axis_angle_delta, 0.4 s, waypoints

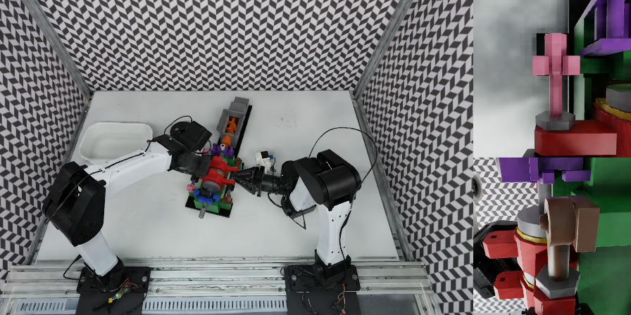R 298 -51 73, 27 96 -8, -2 -8 -100, 22. L 333 75 80, 36 -13 -92, -26 -97 4, 23. Camera -119 -39 880, 52 -1 -85, -1 -100 1

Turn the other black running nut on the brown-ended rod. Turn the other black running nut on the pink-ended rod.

right gripper: 4.4
left gripper: 3.8
